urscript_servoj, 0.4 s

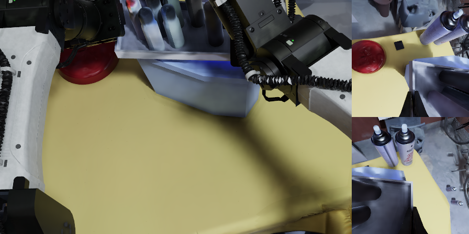R joints 23 90 82 -46 26 29, 398 -140 230, 66 -20 -72, -26 -96 2, 3. L joints -12 115 116 -59 15 -7, 484 86 227, 46 -36 -81, -22 -93 29, 5. Camera -7 0 860, 43 3 -90, -19 -97 -13
servoj([0.4049, 1.5635, 1.4226, -0.8019, 0.4591, 0.5136]) # right
rq_move(247) # right
servoj([-0.2015, 2.0063, 2.0309, -1.0263, 0.2683, -0.1286]) # left
rq_move(241) # left

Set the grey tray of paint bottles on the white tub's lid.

servoj([0.3971, 1.5747, 1.3646, -0.7470, 0.4849, 0.5551]) # right
rq_move(255) # right
servoj([-0.2065, 2.0149, 1.9758, -0.8767, 0.3195, -0.1093]) # left
rq_move(255) # left
